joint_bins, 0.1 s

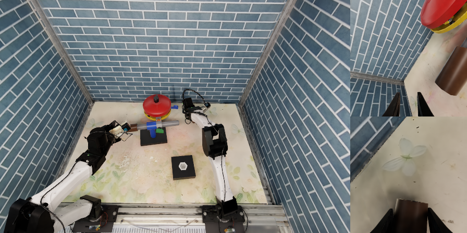R joints 16 142 117 -38 39 65, 573 -248 52, 51 -50 -70, -80 -57 -17, 47. L joints -15 63 35 13 -12 57, 372 242 228, 96 -4 -26, -25 -48 -84, 22. Camera -108 -59 899, 63 -1 -78, 0 -100 2

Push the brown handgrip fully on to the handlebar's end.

129 119 119 127 122 117 0 129 124 122 137 140 135 86
